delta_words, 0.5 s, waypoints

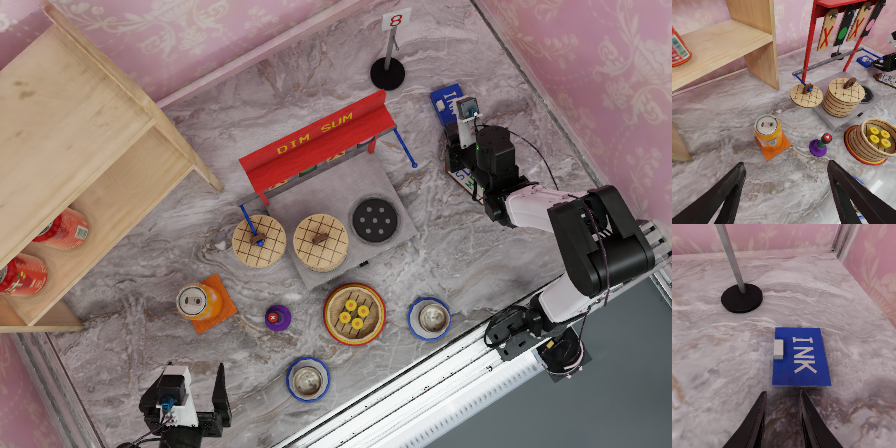R 240 1105 399, -28 57 77, 94 -2 35, 31. L -217 904 -67, 2 51 86, 100 0 -3, 76. Camera 1144, 0 98 18, 100 0 0

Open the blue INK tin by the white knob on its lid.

R left 9 up 18 away 12 tipaway 4 tipleft 3 close 1 L open 1
